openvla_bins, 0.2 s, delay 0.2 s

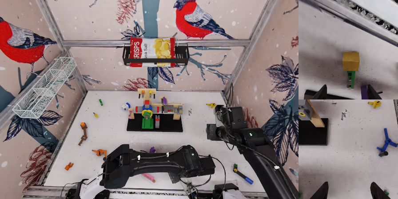R 304 147 668, 4 13 99, 100 1 -4, 59. L 132 346 683, -5 49 87, -91 33 -24, 56. Camera 802, -2 -70 -72

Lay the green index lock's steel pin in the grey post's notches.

128 128 128 128 128 128 165 128 128 128 127 128 128 152
